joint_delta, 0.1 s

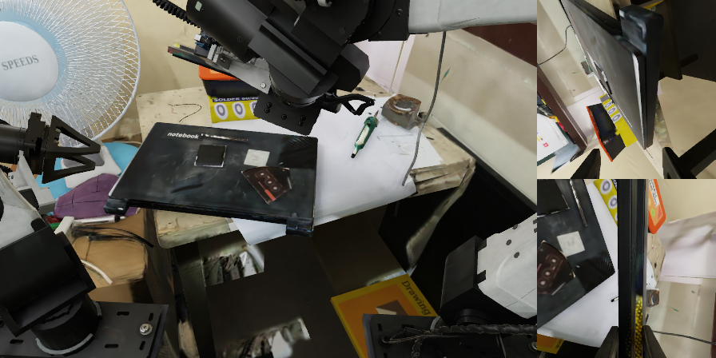R joints 67 72 60 -50 50 -17, 226 -25 215, 82 -2 -57, 53 -32 78, 19. L joints 46 121 68 -80 55 -113, 264 302 58, 31 -85 -42, 17 48 -86, 47. Camera -196 0 439, 74 1 -67, 3 -100 3

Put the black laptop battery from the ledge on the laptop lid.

R534571486521529535488 L500500500500500500501
